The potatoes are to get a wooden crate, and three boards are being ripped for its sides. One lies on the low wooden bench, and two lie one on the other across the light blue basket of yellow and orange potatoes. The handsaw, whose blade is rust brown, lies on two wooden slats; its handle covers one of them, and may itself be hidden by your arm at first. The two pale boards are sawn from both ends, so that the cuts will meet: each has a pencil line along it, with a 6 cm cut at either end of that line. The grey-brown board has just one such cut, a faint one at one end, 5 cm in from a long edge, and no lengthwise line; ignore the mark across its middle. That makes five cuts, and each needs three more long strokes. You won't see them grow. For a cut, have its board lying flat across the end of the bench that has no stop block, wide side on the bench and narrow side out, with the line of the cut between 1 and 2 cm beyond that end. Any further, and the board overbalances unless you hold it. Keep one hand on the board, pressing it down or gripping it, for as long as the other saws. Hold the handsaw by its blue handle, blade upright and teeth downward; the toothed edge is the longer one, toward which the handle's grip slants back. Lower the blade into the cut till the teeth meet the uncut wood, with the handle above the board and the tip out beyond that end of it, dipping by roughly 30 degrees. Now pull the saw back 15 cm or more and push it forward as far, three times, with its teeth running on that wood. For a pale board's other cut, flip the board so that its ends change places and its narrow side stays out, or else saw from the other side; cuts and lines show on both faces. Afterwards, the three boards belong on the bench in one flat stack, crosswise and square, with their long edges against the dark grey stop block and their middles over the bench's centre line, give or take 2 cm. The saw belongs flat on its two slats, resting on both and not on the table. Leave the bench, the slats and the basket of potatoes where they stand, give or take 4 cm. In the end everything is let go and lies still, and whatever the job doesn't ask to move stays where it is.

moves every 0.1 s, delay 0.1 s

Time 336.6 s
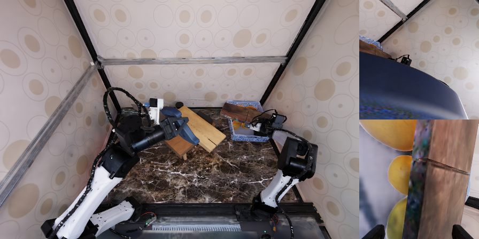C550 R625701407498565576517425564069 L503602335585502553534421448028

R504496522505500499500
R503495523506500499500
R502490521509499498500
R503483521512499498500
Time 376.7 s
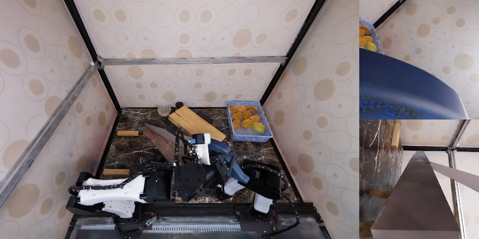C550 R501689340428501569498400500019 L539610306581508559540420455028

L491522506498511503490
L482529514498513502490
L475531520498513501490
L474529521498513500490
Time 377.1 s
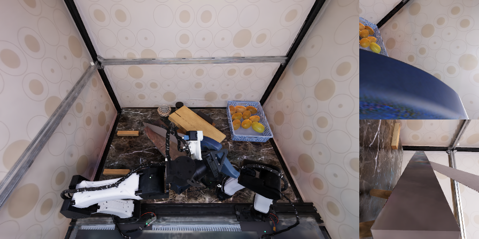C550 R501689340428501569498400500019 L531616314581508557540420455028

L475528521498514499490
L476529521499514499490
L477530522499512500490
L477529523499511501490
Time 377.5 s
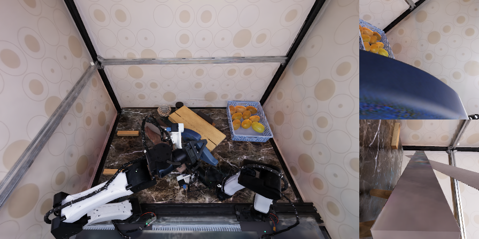C550 R501689340428501569498400500019 L516624329582506557538419455028

L482527521498508502490
L484524518498506502490
L493518508497505502490
L497514503497504502490
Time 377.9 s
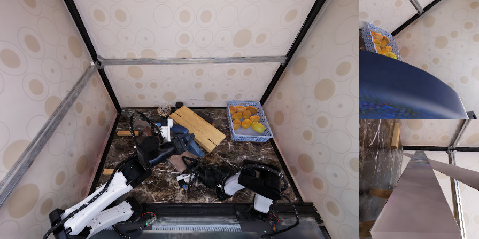C550 R501689340428501569498400500019 L509629337581507558538419456028

L505509495496501502490
L510507492495498503490
L520500481495497503490
L528493473495497504490
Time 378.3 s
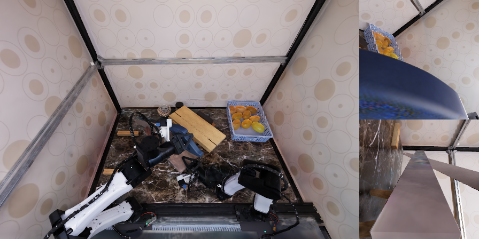C550 R501689340428501569498400500019 L511630335580507559540420456028

L536485465494498504490
L539483463494498504490
L541484461495499504490
L541486460496499505490
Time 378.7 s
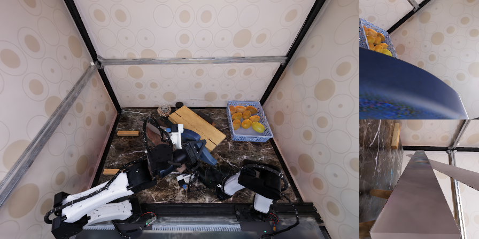C550 R501689340428501569498400500019 L523621322580508559541420456028

L541486459496500505490
L541485458497502505490
L535489464498503505490
L531493468498505505490
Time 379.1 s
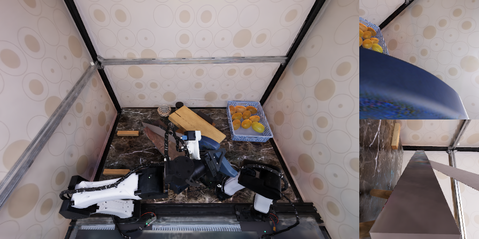C550 R501689340428501569498400500019 L536613309580509559541420456028

L521499478500505505490
L515502485501505505490
L510500489502505504490
L509495489502505502490
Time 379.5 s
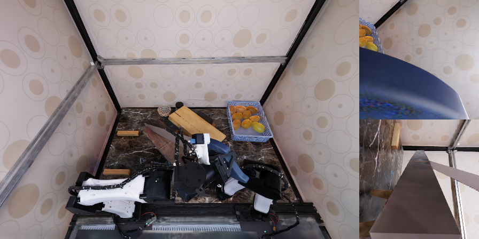C550 R501689340428501569499400500019 L539610306580508559541420456028

L509496489502505503490
L509500489502506504490
L511505490502506505490
L511508489502506506490
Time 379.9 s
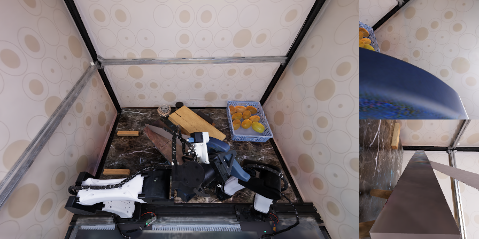C550 R501689340428501569499400500019 L539607306580505560539419456028

L512508489502507506490
L511508489502507506490
L510508491502506506490
L508506491502506505490
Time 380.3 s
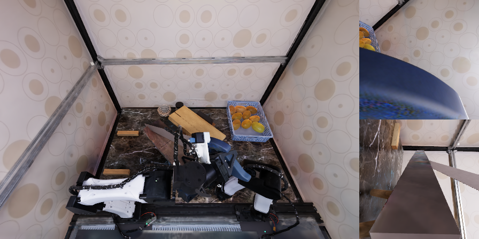C550 R501689340428501569499400500019 L540609305580507559540420456028

L505503492502505504490
L503501494502504502490
L502499495502503501490
L501498497
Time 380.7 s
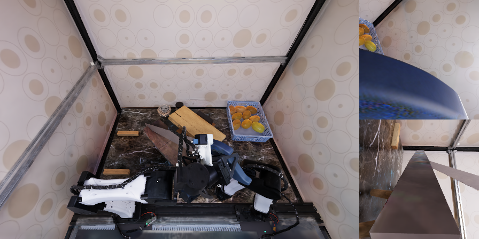C550 R501689340428501569499400500019 L541609304581509557541421454028

L501498498
L501498499
hold
hold
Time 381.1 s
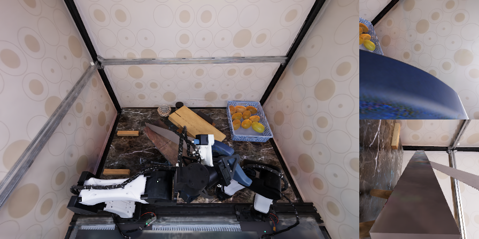C550 R501689340428501569499400500019 L541610303582509556541422453028

hold
L499498501
L499498501
L499498501
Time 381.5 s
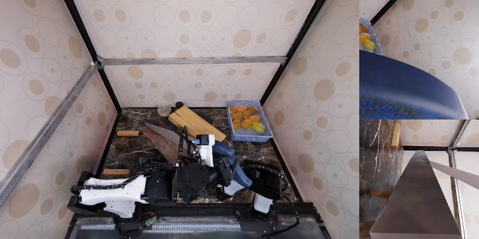C550 R501689340428501569499400500019 L542609303583509555541422452028

L499498501
L499499501
L499499502
L499499502
L499500502
L501497497499503496490
L503494492498506494490
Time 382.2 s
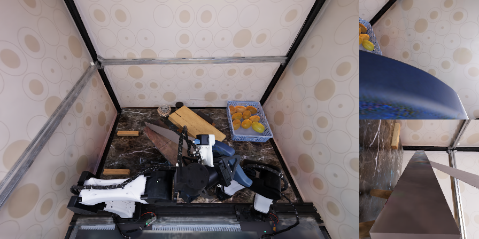C550 R501689340428501569499400500019 L542609303583508555540422452028

L499497496498508493490
L494503500498509494490
L483512511498509495490
L474516522498508495490
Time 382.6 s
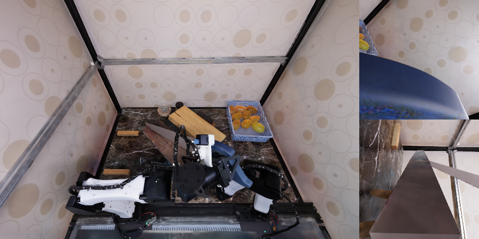C550 R501689340428501569498400500019 L540609303586505551535422449028

L466520530498507495490
L464522531499507495490
L464523531500508496490
L466524530501508496490
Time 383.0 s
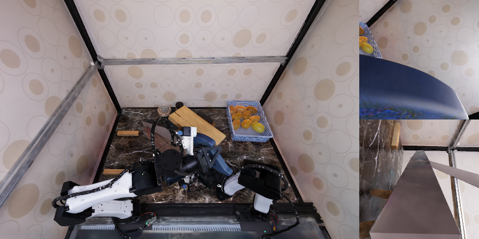C550 R501689340428501570498400500019 L525617318587502550532421448028

L466523532502506497490
L466522532502504497490
L470518529502501497490
L474514525501499497490
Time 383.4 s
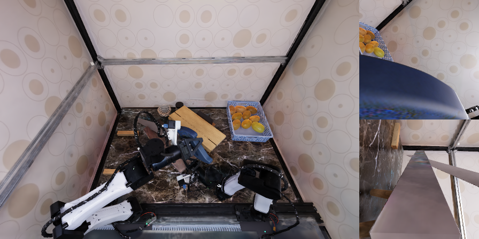C550 R501689340428501570498400500019 L515625330587503550533421448028

L483508516500498497490
L487503512499496497490
L495498504498493496490
L499495501497490496490
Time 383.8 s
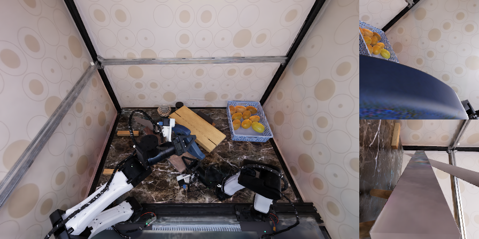C550 R501689340428501570498400500019 L512627333586504550534421448028

L509488490496489497490
L516481483495489497490
L522474477495489497490
L525473477494488497490
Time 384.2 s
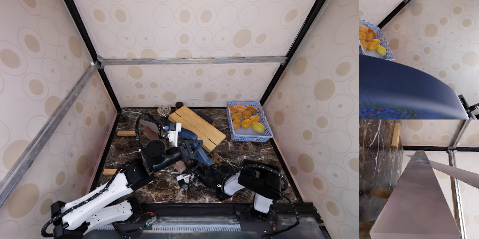C550 R501689340428501569498400500019 L520623323587504549533422447028

L528476476494489498490
L529480476493490499490
L529482475493491500490
L529483474494493500490
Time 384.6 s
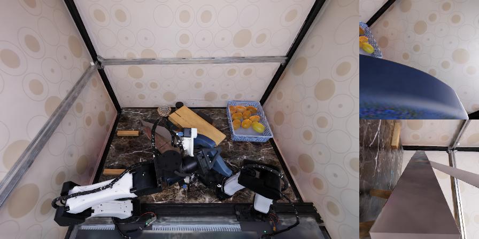C550 R501689340428501570498400500019 L534613310587503549533422447028

L524487478494494500490
L519491483494496500490
L510498492495496501490
L505503498495497501490
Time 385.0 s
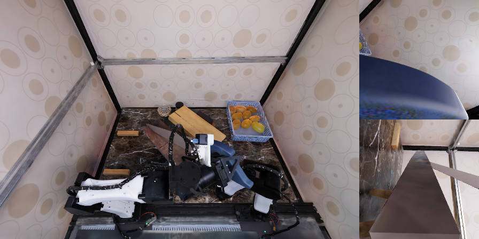C550 R501689340428501570498400500019 L542606300587502549531421447028

L496510507496499501490
L491514512496501501490
L480522522497502500490
L470527529497504500490
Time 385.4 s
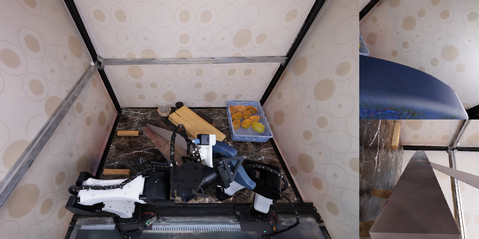C550 R501689340428501570498400500019 L541607302588502548531421447028

L463528534498504499490
L462524534498505497490
L462524534499505497490
L464526534500505497490
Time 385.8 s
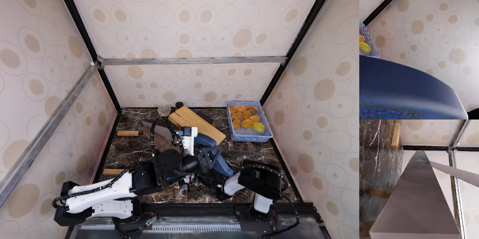C550 R501689340428501570498400500019 L527615316588502548530421447028

L465526534501504497490
L465524534501503497490
L469521531501500498490
L473516527500497498490
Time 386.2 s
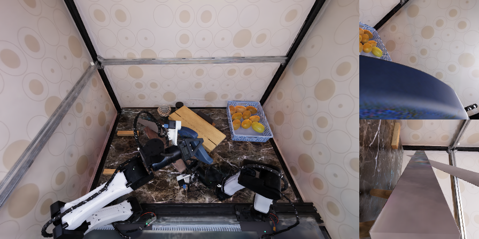C550 R501689340428501570498400500019 L515624330587502549532421447028

L482509516501498498490
L488503509501498498490
L491504506500497499490
L492506505498496500490
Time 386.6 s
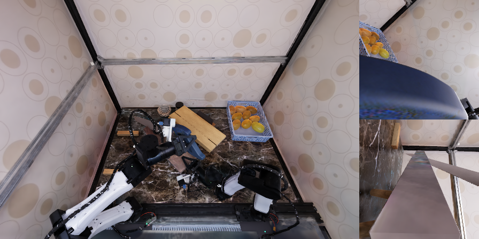C550 R501689340428501570498400500019 L512627333587503549533422446028

L489508510496494501490
L486510515494492502490
L487509514494492501490
L489507513495492500490
